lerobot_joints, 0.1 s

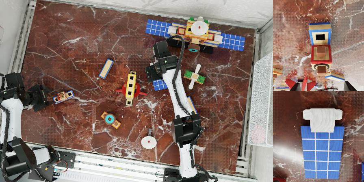R joints 22 134 122 -73 -1 1, 443 -120 81, 8 6 -99, 36 -93 -3, 90. L joints 26 87 56 -58 29 -94, 263 340 94, 24 -44 -87, 87 50 -1, 47. Camera 126 -62 1361, 17 3 -98, 15 -99 0
{"right_j1.pos": 22.0, "right_j2.pos": 134.4, "right_j3.pos": 122.3, "right_j4.pos": -72.6, "right_j5.pos": -1.4, "right_j6.pos": 0.7, "right_grip.pos": 95, "left_j1.pos": 25.8, "left_j2.pos": 86.7, "left_j3.pos": 56.5, "left_j4.pos": -58.3, "left_j5.pos": 29.3, "left_j6.pos": -94.5, "left_grip.pos": 49}

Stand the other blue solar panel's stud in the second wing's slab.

{"right_j1.pos": 22.5, "right_j2.pos": 135.4, "right_j3.pos": 122.2, "right_j4.pos": -74.2, "right_j5.pos": 0.2, "right_j6.pos": 1.2, "right_grip.pos": 96, "left_j1.pos": 25.8, "left_j2.pos": 86.5, "left_j3.pos": 56.5, "left_j4.pos": -58.4, "left_j5.pos": 29.3, "left_j6.pos": -94.5, "left_grip.pos": 50}
